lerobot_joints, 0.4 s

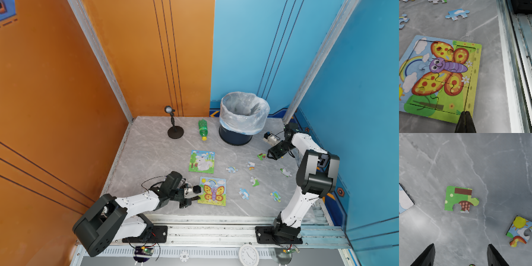R joints -14 110 82 -51 -13 -49, 395 -364 78, 23 16 -96, 58 -81 0, 52. L joints -37 71 16 7 37 34, 151 64 54, 6 -81 -59, -100 -8 0, 0. Camera -122 48 897, 64 1 -77, 1 -100 -1
{"right_j1.pos": -14.0, "right_j2.pos": 110.1, "right_j3.pos": 81.7, "right_j4.pos": -51.0, "right_j5.pos": -12.7, "right_j6.pos": -48.5, "right_grip.pos": 56, "left_j1.pos": -37.1, "left_j2.pos": 71.3, "left_j3.pos": 16.3, "left_j4.pos": 7.2, "left_j5.pos": 37.1, "left_j6.pos": 33.9, "left_grip.pos": 0}

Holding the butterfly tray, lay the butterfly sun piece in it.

{"right_j1.pos": -20.0, "right_j2.pos": 119.3, "right_j3.pos": 91.5, "right_j4.pos": -50.4, "right_j5.pos": -9.6, "right_j6.pos": -38.5, "right_grip.pos": 57, "left_j1.pos": -37.1, "left_j2.pos": 71.3, "left_j3.pos": 16.3, "left_j4.pos": 7.2, "left_j5.pos": 37.1, "left_j6.pos": 33.9, "left_grip.pos": 0}
